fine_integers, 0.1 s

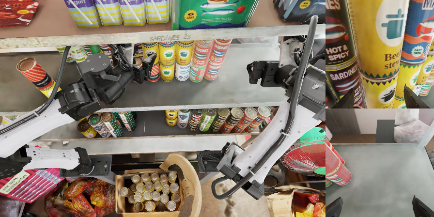R 191 -355 428, 83 1 -55, 0 -100 -3, 92. L 255 8 442, 82 -57 -6, -57 -82 0, 64. Camera -165 -45 839, 48 1 -88, -3 -100 -2
19082,-35500,42850,-27499,223,-14717,9180,25453,758,44189,19369,-6019,18290,6387

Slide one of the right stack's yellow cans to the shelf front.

19080,-35497,42849,-27499,222,-14716,9180,26410,147,44107,19282,-6155,18295,6411
